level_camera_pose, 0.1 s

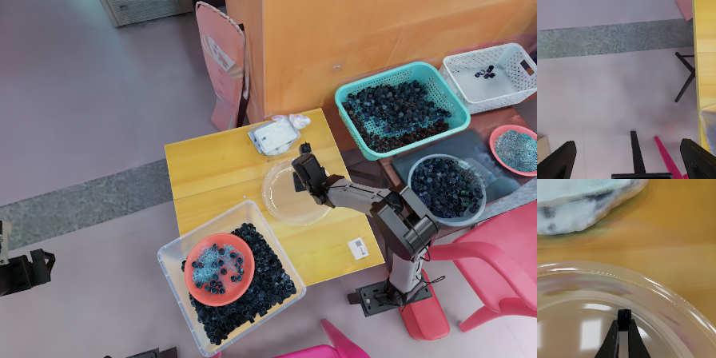R 121 982 432, -11 79 61, 98 -1 20, 10. L -515 694 92, -12 89 43, 97 0 25, 92. Camera 966, 0 92 39, 100 0 0
R530746358489579561598499520010 L371673273488589543597500525092

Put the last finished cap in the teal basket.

R530741357489578561598499519001
